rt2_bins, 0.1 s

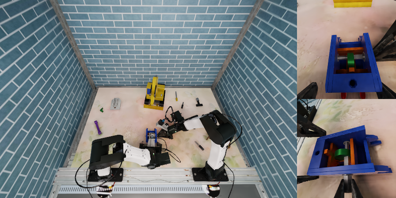R 237 -20 33, -17 83 -53, 95 0 -32, 12. L 178 45 47, 81 3 -59, -2 -100 -7, 92. Camera -130 62 874, 64 -1 -77, 0 -100 1

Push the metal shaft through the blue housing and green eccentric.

0 128 128 128 128 128 128 254 129 128 133 125 128 129 0
